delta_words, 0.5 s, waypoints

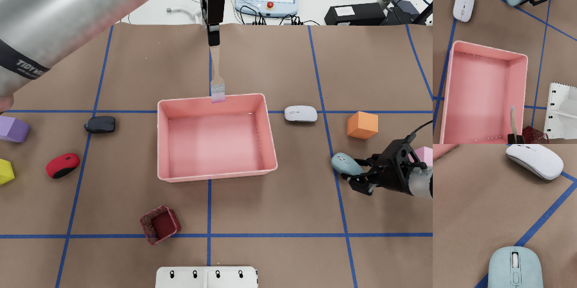R 422 667 164, -34 87 37, 73 0 68, 65. L -1 331 339, 9 86 -50, 17 -51 -84, 6. Camera 684, 1 94 34, 100 -1 0

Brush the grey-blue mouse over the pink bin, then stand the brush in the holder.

R left 1 up 16 away 1 tipaway 0 close 49 L left 3 down 3 near 23 tipaway 2 ccw 24 close 6
